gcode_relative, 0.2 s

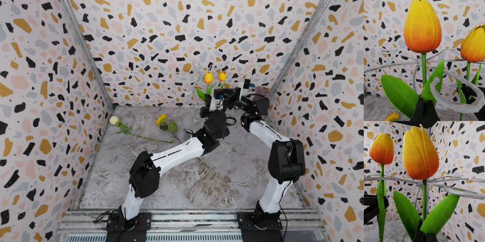R 463 -107 415, 32 89 32, 94 -35 3, 4. L 407 -40 427, 97 19 15, 19 -98 3, 4. Camera -124 88 885, 65 -3 -76, -1 -100 3

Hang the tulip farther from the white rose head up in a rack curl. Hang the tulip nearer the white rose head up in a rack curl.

T1 G91 G1 X9.4 Y8.3 Z-0.4 A0.0 B0.0 C0.0 S1.2
T2 G91 G1 X-2.8 Y-6.5 Z-0.5 A0.1 B0.0 C0.1 S1.6
